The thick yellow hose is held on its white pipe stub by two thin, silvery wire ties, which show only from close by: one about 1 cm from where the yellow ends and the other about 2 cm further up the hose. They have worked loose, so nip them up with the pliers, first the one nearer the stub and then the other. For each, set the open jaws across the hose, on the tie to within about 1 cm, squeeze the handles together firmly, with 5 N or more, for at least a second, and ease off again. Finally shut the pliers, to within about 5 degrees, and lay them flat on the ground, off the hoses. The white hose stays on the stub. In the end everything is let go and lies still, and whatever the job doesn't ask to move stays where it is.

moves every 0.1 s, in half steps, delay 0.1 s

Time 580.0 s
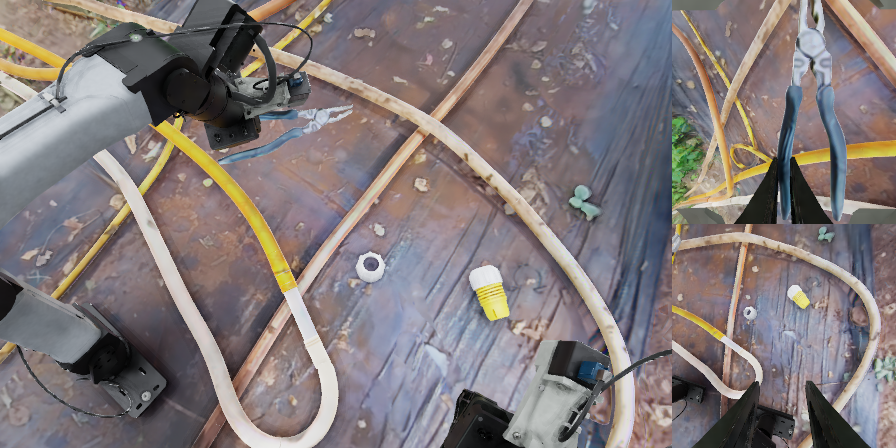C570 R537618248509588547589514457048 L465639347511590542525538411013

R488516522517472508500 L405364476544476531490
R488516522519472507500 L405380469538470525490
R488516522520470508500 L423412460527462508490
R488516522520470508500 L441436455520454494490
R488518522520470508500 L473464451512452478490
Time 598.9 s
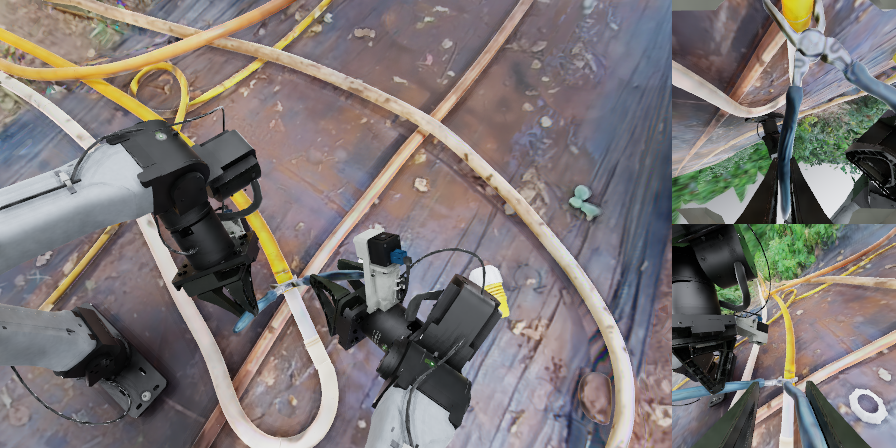C570 R496644290433533566573543552049 L472646273541566437591469527013

R511470524505504497500 L494480513503500493490
R509474528503504498500 L495482518504502492490
R508476526 L498484518506500494490
R507484524 L500490519504500495490
R508492523 L502496518
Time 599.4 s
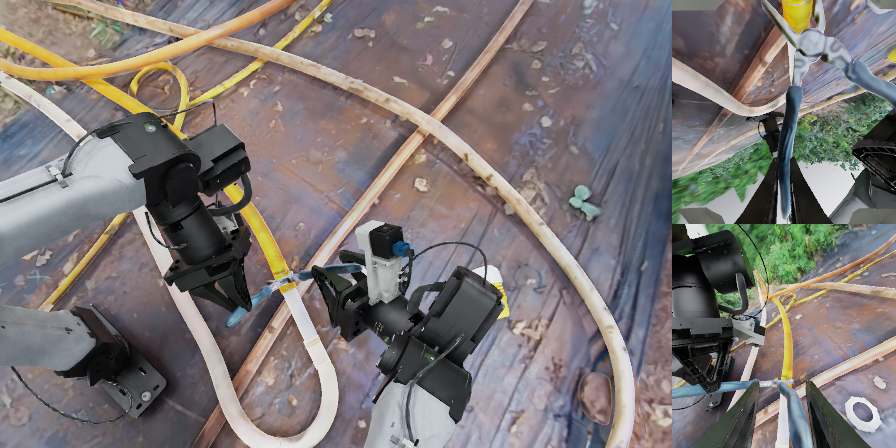C570 R496642292433532567574541554049 L470645275543565437590467528013

R508498523 L502500518
R508500519 L503500515
R508504516496506498500 L503502512
R509502513496506498500 L503500508
R508504509494506499500 L503498508
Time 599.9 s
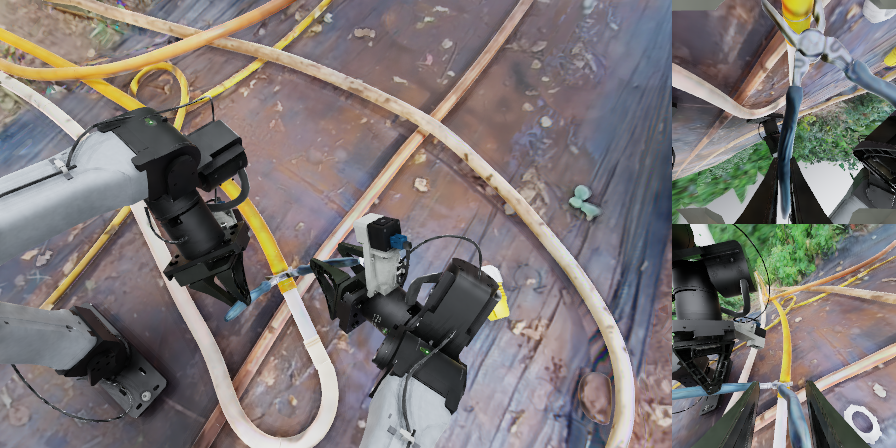C570 R496642295433531568573540555049 L469646276543565437590467528013

R510504508494506499500 L503496505
R510504508494506499500 L503496505
R509502506496506498500 L503496505
R509502506496506498500 L503496505
R508502504496504498500 L503496505
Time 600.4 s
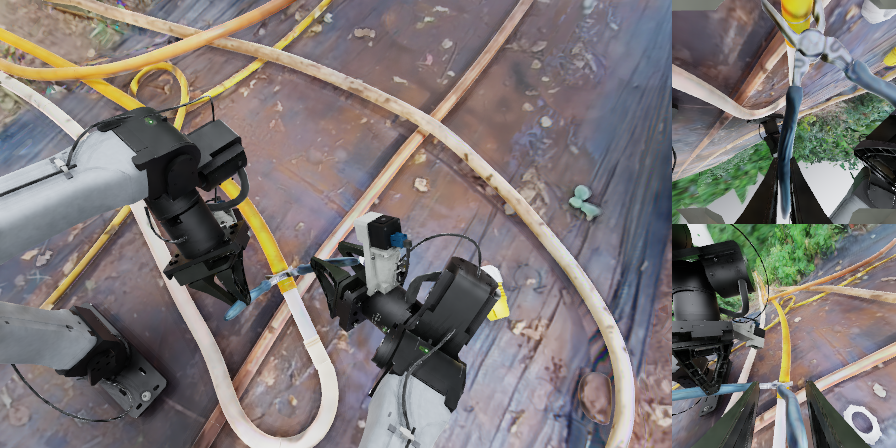C570 R496642295433531568574541554049 L469646277543565437590467528013

R507500503 L503496505
R505498504 L505496504
R505496504 L505494504
R502494503 L502496503
R502492503
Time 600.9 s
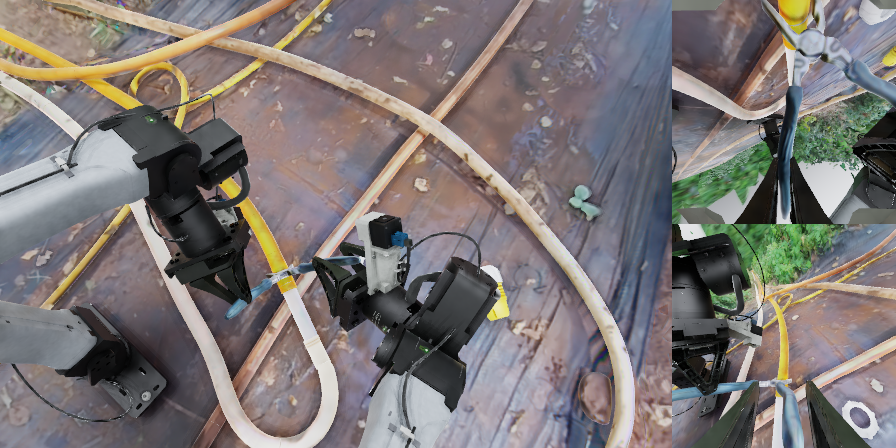C570 R497643295435533568575542552049 L469646277543565438590466527013

R502492503
R502494503
R501496502
hold
hold
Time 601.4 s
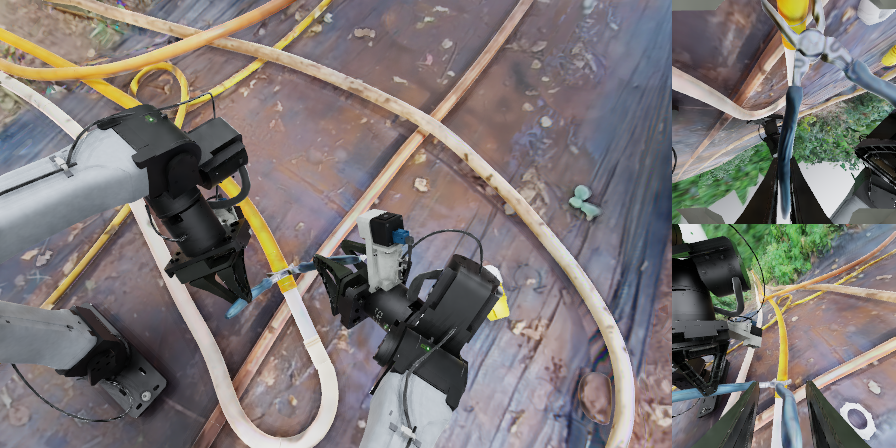C570 R497642296435533568575541552049 L469646277543565438590466527013

hold
R495498496502502499500 L502500499501500502490
R490496492502502496500 L503500501499498503490
R479494483504504492500 L506498501497498507490
R466492474504506488500 L510498501495496511490
R456490466504504492500 L513498501497494509490
R454494466502500496500 L514498503497494507490
